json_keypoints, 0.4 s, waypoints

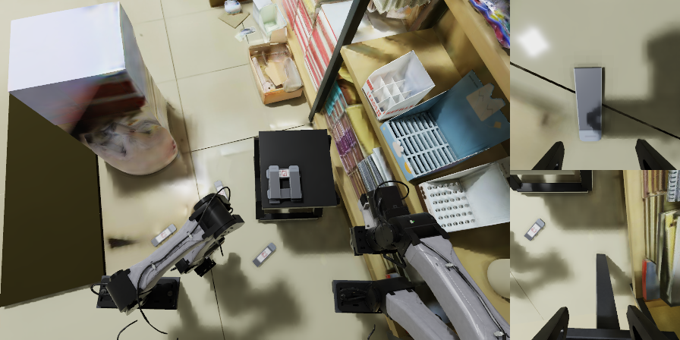R 137 -286 390, -1 0 -100, 6 -100 0, 56. L 100 200 64, 5 -7 -100, -74 -67 1, 69. Camera 72 8 1158, 33 0 -94, 2 -100 0
{"right": {"points": [138.6, -285.8, 510.3, 134.9, -248.5, 390.2, 139.8, -324.0, 390.4]}, "left": {"points": [94.1, 208.1, 183.2, 67.1, 170.2, 63.9, 133.3, 230.3, 63.3]}}

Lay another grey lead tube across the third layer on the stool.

{"right": {"points": [138.7, -285.8, 510.3, 134.8, -248.4, 390.2, 139.7, -324.1, 390.4]}, "left": {"points": [95.0, 215.8, 134.0, 72.7, 173.8, 15.0, 139.6, 234.0, 15.3]}}
